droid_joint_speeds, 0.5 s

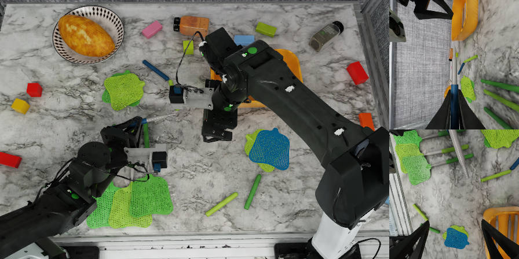R joints 32 109 96 -70 -17 -50, 300 -52 142, -7 30 -95, 99 -10 -10, 91. L joints -38 74 16 39 -11 75, 300 112 131, 85 -42 -31, -35 -4 -93, 12. Camera 6 -4 850, 36 -2 -93, -2 -100 2

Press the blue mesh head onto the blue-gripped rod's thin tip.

[-0.40, -0.45, -0.79, 0.45, 0.48, 1.45, 0.00, 0.27, -0.19, -0.08, -0.06, 0.27, 0.05, 1.00]
